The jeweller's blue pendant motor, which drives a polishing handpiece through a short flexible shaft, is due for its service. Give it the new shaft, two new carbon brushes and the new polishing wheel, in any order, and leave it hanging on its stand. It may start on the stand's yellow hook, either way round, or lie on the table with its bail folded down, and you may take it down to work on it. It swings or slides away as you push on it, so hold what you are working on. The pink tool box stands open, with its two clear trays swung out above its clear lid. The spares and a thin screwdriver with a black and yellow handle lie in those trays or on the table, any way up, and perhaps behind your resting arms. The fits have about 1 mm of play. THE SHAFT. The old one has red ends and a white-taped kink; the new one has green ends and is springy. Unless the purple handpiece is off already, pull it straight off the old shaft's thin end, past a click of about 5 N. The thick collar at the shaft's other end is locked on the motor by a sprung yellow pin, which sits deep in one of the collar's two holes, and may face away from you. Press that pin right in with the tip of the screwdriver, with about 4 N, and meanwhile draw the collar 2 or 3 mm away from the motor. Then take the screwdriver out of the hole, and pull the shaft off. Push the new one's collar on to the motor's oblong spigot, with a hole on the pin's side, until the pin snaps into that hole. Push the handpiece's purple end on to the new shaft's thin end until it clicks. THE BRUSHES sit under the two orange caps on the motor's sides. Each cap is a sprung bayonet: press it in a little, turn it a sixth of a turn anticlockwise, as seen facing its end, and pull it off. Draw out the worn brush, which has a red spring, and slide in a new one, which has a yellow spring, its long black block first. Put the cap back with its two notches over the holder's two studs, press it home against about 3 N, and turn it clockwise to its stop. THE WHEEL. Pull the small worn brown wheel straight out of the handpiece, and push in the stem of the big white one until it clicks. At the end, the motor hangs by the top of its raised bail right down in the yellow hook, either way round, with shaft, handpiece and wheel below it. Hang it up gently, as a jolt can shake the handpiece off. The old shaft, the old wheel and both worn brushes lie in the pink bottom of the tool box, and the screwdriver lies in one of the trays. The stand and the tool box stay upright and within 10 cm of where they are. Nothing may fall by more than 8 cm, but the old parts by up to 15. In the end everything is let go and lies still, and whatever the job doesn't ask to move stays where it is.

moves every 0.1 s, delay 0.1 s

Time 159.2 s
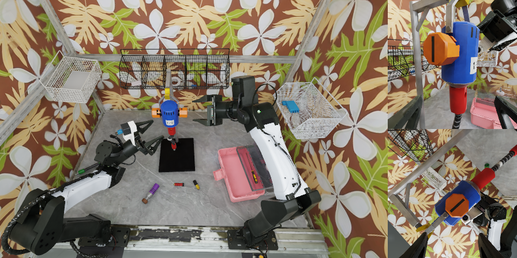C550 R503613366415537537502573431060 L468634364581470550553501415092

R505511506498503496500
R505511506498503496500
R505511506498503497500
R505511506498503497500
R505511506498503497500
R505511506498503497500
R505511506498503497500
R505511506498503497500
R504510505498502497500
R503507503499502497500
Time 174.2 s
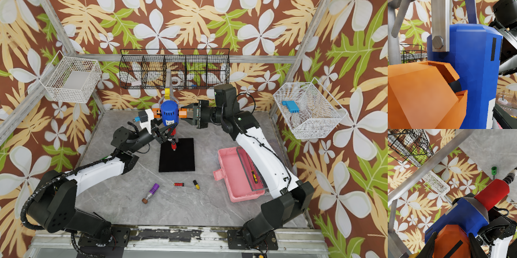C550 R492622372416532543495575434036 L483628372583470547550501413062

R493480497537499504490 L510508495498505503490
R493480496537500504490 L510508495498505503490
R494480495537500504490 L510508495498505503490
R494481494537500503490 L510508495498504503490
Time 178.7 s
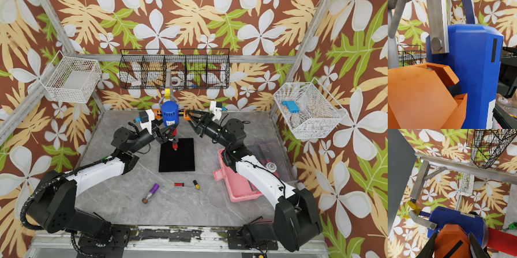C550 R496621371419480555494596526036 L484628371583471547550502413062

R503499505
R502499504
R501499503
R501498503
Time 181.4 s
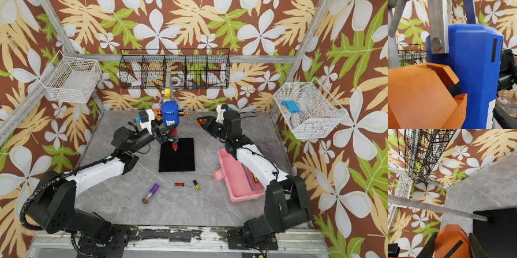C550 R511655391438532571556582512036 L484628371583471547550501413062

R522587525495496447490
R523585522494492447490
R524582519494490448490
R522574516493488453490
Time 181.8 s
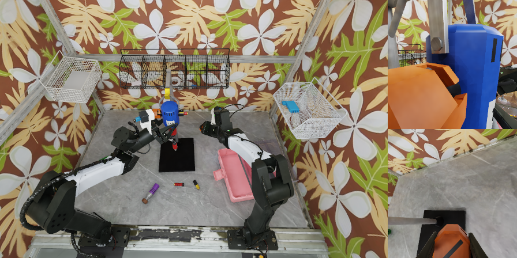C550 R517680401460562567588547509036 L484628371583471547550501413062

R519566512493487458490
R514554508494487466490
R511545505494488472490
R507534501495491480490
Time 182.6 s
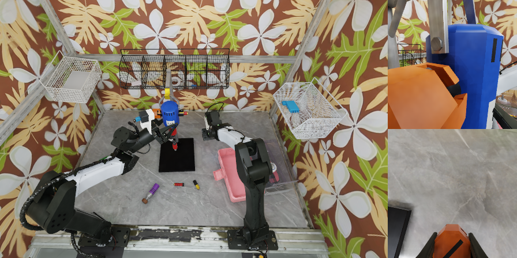C550 R524704409486581557598501522036 L484628371583471547550501413062

R497506498
R497506498
R497506497
R497506497
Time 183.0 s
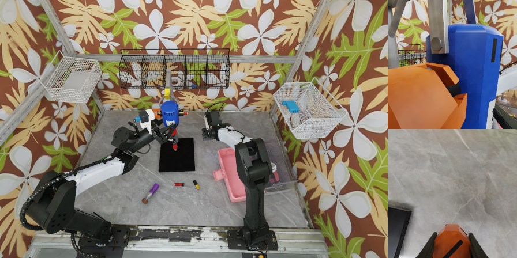C550 R524703410486581557597501522036 L484628371583471547550501413062

R497506497
R497506497
R497506497
R498506497
R498506497
R498506497
R499507497
R499507497
R499518499500499499490
R498527500501499499490
R498530499
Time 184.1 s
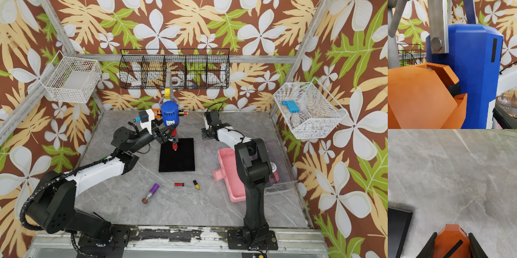C550 R524703410486580559597501523036 L484628371583471547550501413062

R499533496
R500528496
R500523497
R500519497
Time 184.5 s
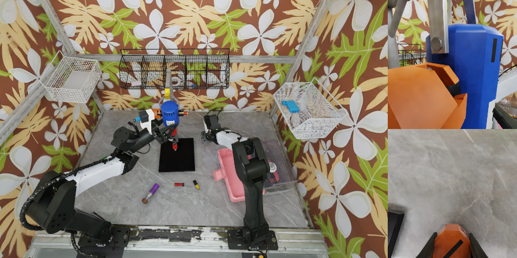C550 R523710410486580558597500523036 L484628371583471547550501413062

R500519496498500499490
R501519494497500499490
R502520492496500499490
R501515492496500499490
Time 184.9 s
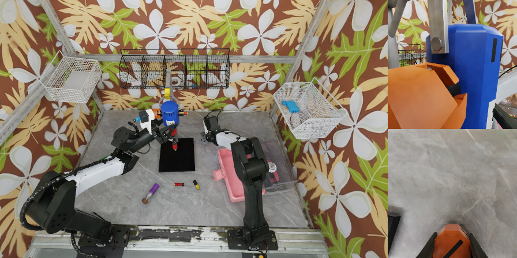C550 R523713411486579559597500523036 L484628371583471547550501413062

R501509492497500499490
R501507493497500499490
R501507493497500499490
R501508493497500499490
R501508493497500499490
R501507493497500499490
R501507493497500499490
R501507493497500499490
R501508493497500499490
R501508493497500499490
R501507493497500499490
R501507493497500499490
R501507493497500499490
R501507493497500499490
R503515485494500497490
R505521479491500495490
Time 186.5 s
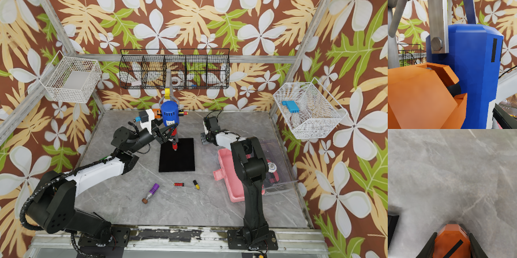C550 R523713411486580559597500523036 L484628371583471547550501413062

R505520480492500495490
R504513486494500496490
R504513487494500497490
R501503497498500500490
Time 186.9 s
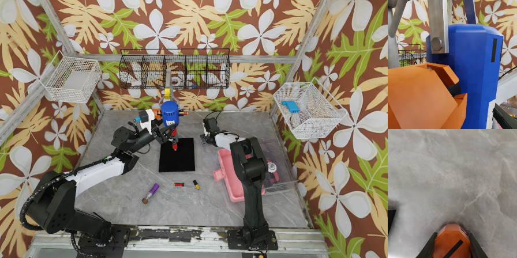C550 R523715409488581557597499523036 L484628371583471547550501413062

R498493507502500503490
R499496505
R500498502500500502490
R501500501
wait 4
R501499501500500501521
R499499501500500501521
R500500501500500501516
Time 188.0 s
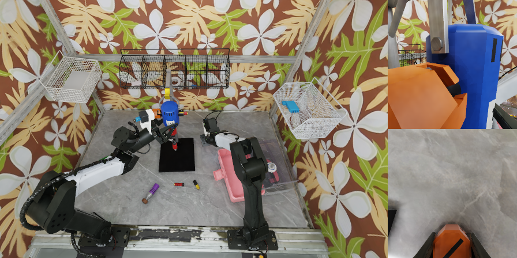C550 R523715409487581557597499523047 L484628371583471547550501413062

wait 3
R501500500499500500500
R501501499
R502486495
R503472492498500499500
R502460490499498499500
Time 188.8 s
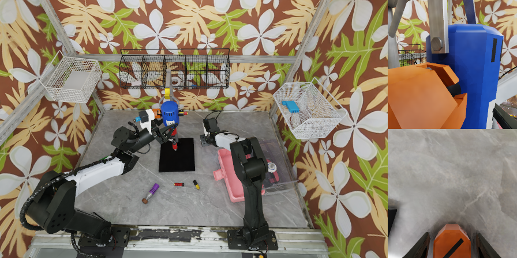C550 R523715408487582556597499523055 L484628371583471547550501413062

R499446492502495499500
R494442489507486498500
R491448482509477497500
R484436476519466494500
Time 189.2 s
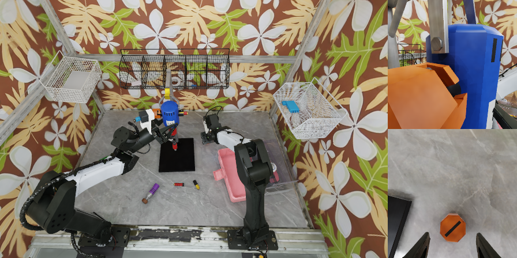C550 R523704406485581556596498529055 L484628371583471547550501413062

R478423473528458492500
R474409470537454491494
R470398470543453490494
R471401465546455489488
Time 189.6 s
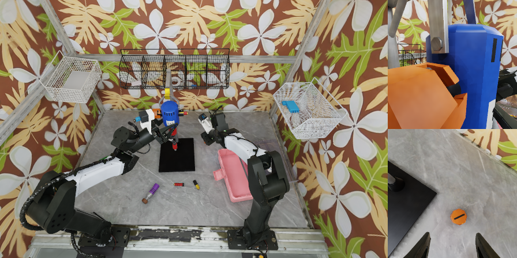C550 R520688398471572562582486555054 L484628371583471547550501413062

R472409462547458488492
R477423464544464488490
R479432466542470488494
R481438469540474489492
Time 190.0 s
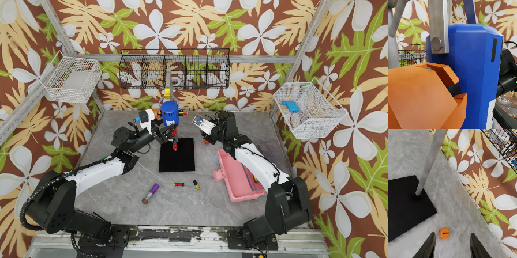C550 R513659386448545572549447569039 L484628371583471547550501413062

R483442470540477489495
R485436466545478489495
R485430461550478488500
R486430459551480489500
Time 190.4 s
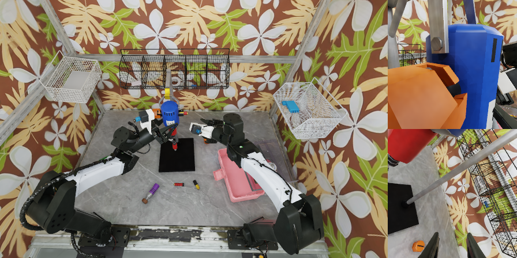C550 R509644378436526572527420553032 L484628371583471547550501413062

R488431460551483490500
R491444465544488492500
R493455470537491493500
R495467478527494495500
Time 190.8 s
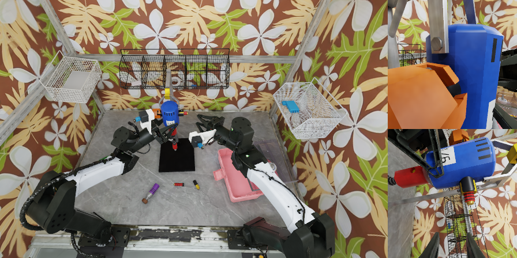C550 R506626368426503567511402517032 L484628371583471547550501413062

R496475483520496497500
R497483488513497499500
R498488491508498500500
R499494496503500500500
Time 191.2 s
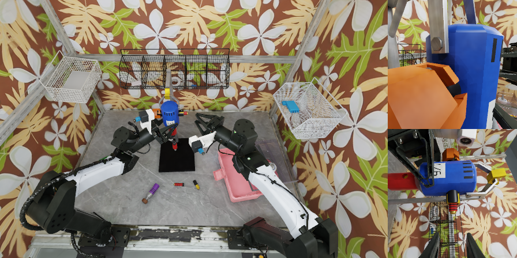C550 R505621364423496564506400501032 L484628371583471547550501413062

R500499499499501500500
hold
R500499498
R500498498
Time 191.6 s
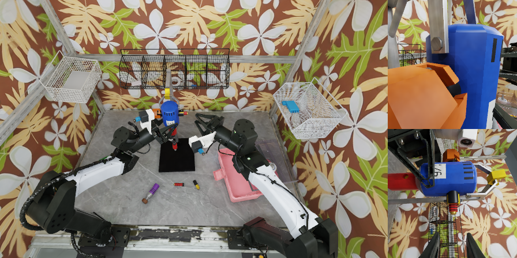C550 R505621364423496564506400501032 L484628371583471547550501413062

R500497498
R500497498
R500497498
R500497498
R500497498
R500496498
R500496498
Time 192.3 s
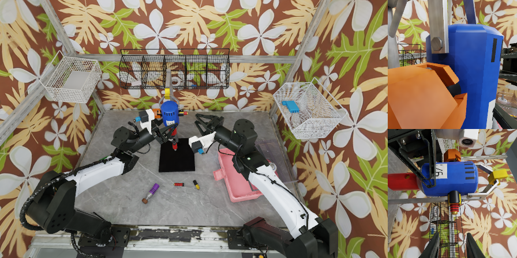C550 R505622364423497564505400502032 L484628371583471547550501413062

R500495498
R501495499
R501495499
R501495499
R501495499
R494487507504502500500
R487479514507504499500
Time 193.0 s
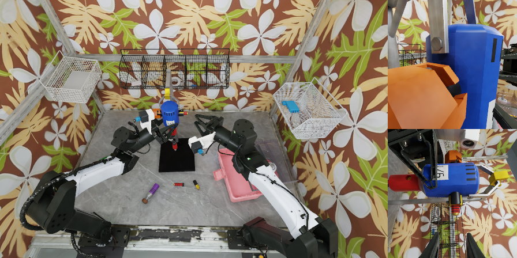C550 R504622364423497563505400502032 L484628371583471547550501413062

R480481519507503498500
R481488521505503497500
R486495517503503497500
R489493514504503499500
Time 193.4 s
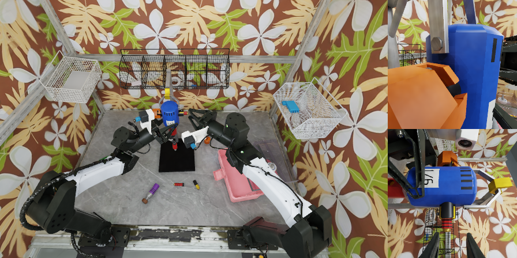C550 R498619369423497564503400499032 L484628371583471547550501413062

R490490510504502500500
R493488508504501501500
R496491506503501501500
R499495503
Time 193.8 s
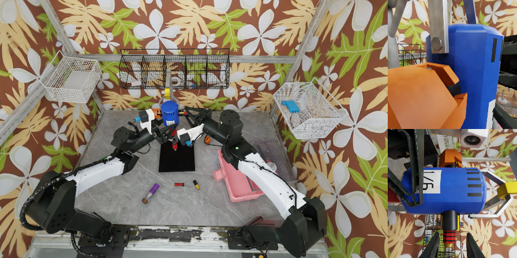C550 R495620371423498564501400499032 L484628371583471547550501413062

R500497502502500501500
R500500501501500500500
R500504501500499500500
R500504501
R500504501
R500504502
R500503502
R500503502
R500503501
R500503501
R500503502
R500503502
R500503502
R500503502
R500503502
R500503501
R499502501
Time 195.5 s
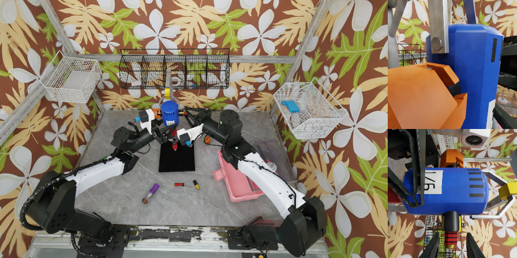C550 R495620371423499564501400500032 L484628371583471547550501413062

hold
hold
R500498501
hold
hold
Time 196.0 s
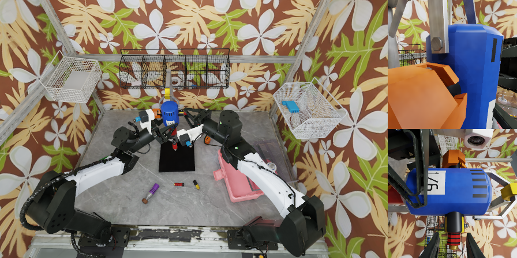C550 R495621372423499563501400500032 L484628371583471547550501413062

hold
R500499501500500500495
R500499501500500500495
R500499501500500500495
R500500500500500500495
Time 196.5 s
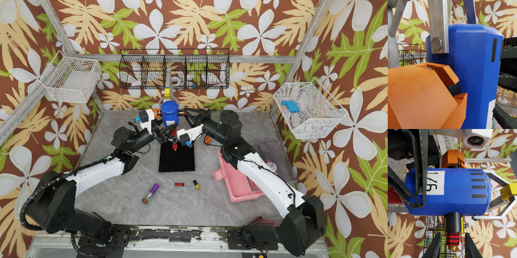C550 R495621372423499563501400499027 L484628371583471547550501413062

R500500500500500500495
R500501501499500500495
R500501501499500500495
R500501501499500500495
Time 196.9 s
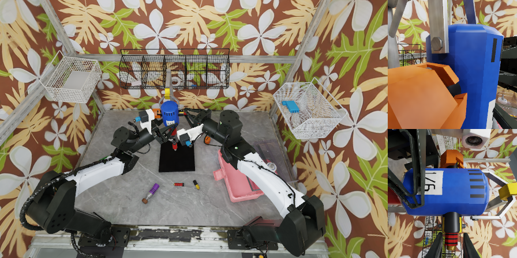C550 R495620372423498563502400499024 L484628371583471547550501413062

R500501501499500500508
R500501501
R500501501
R500501500
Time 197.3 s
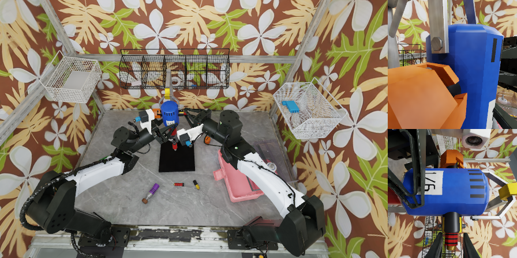C550 R495620372423498563502400499024 L484628371583471547550501413062

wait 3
R506507498497499499500
R512512496495498498500
R518512496495498498500
R520510494496498498500
R521507493497499498500
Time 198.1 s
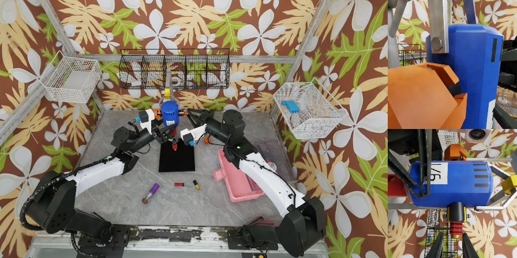C550 R497622372422499562502400501022 L484628371583471547550501413062

R519505494497499499500
R513501492
R511499492
R509499493
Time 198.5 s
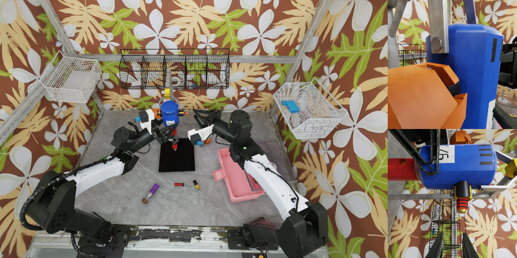C550 R504624373423501563501400503022 L484628371583471547550501413062

R510499494500500499500
R507494496502500500500
R503489496504501500500
R502489496504500500500
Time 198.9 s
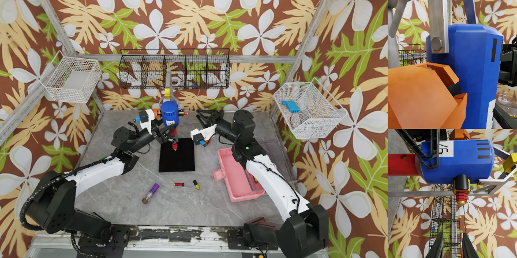C550 R506623373423501563501400503022 L484628371583471547550501413062

R502489496504500500500
R502489496504501500500
R502489496504500501500
R501489496504500501500
R502489496504501500500
R501490496504500500500
R501490496504500500500
R502490496504501500500
R501490496504501500500
R501490496504500500500
R502490496504500500500
R502490496504501500500
R501490496504500500500
R495484498504502502508
R490479501505503504500
R485479500505503504514
R482480501505503504509
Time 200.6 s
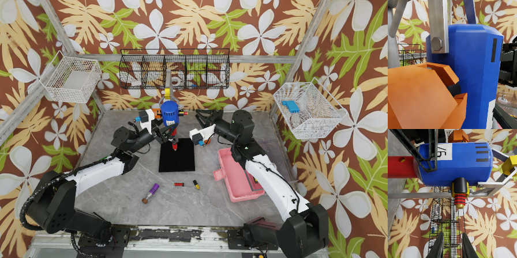C550 R504623373422500563502400503024 L484628371583471547550501413062

R484482500505503503500
R486483501505503502500
R493482501505503502500
R494482500505503502500
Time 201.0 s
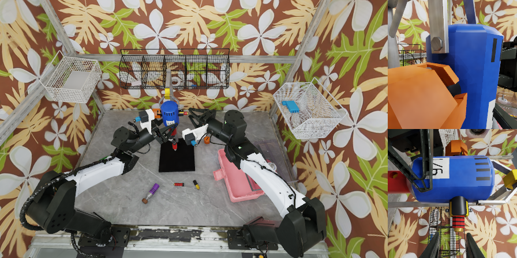C550 R498622373422500563503400502031 L484628371583471547550501413062

R494482499505502502500
R493483498505502501500
R495487498504501501500
R499490498503501500500
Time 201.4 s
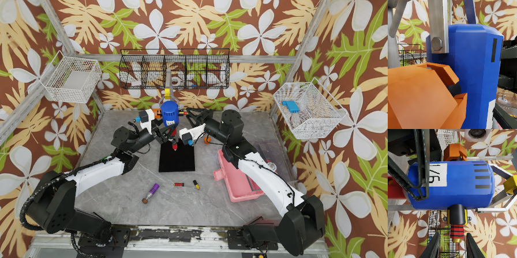C550 R496622373422499563503400502031 L484628371583471547550501413062

R501494497502501500500
R501495497
R501495497
R501495497
R501495497
R501495497
R501495497
R501495497
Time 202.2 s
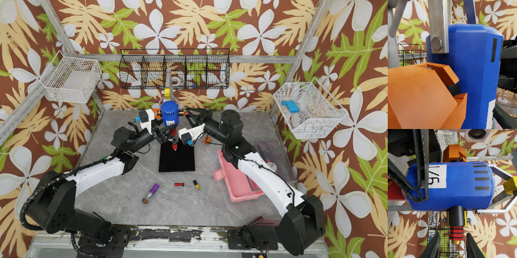C550 R496622373423499563503400502031 L484628371583471547550501413062

R501496497
R501496498
hold
hold
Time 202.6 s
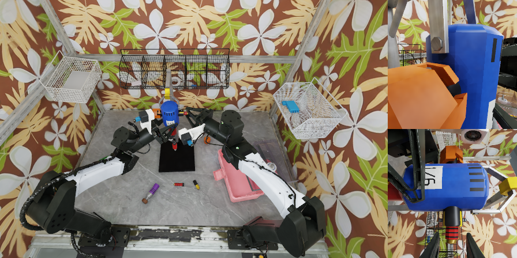C550 R496620372423498564503400501031 L484628371583471547550501413062

hold
R500500500500500499495
R500500500500500499495
R500500500499500499495
R500500500499500499495
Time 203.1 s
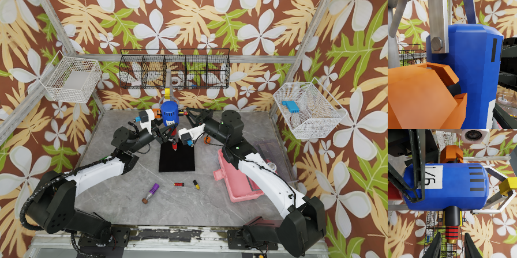C550 R496620372423498564503400500027 L484628371583471547550501413062

R500500500499500500495
R500499500500500500495
R500499500500500500495
R500499500500500500495
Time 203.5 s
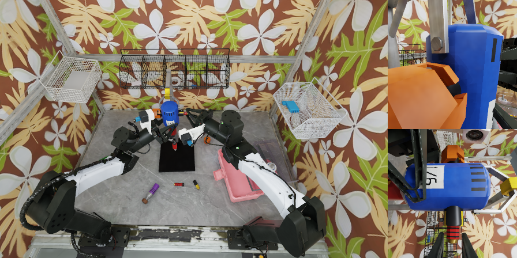C550 R496621372423499564502400501021 L484628371583471547550501413062

R500499500500500500495
R500499500500499500495
R500499500500499500495
R500500500499499500495
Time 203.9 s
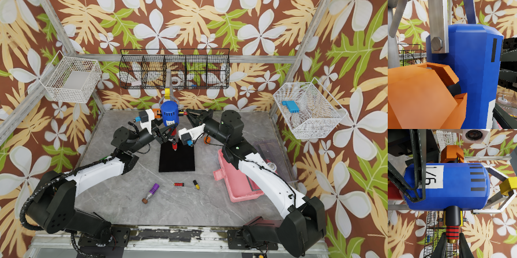C550 R496621372423498564502400500014 L484628371583471547550501413062

R499500500499499500495
R499500500499499500495
R500500500499499500495
R500500500499499500508
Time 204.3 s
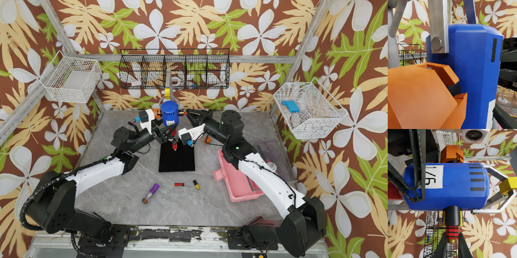C550 R496620372423498564503400500013 L484628371583471547550501413062

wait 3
R499500499
hold
R505506498497499499500
R511511496495498498500
R517511495495497498500
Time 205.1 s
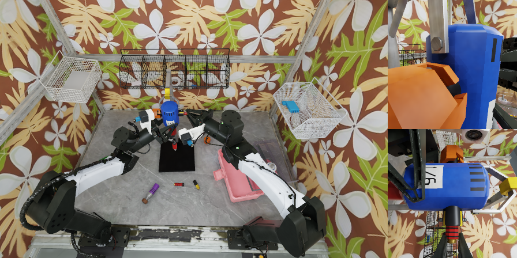C550 R497620372423498564502400500013 L484628371583471547550501413062

R520512495495497498500
R519512495496497499500
R516511496496497499500
R510511496496497499500
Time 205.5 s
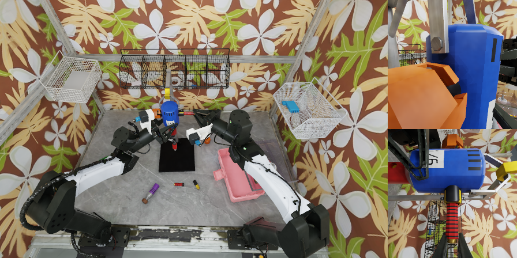C550 R504621372423500564502400501013 L484628371583471547550501413062

R508511497496497500500
R508510498497498500500
R509509500
R506501501500500501500
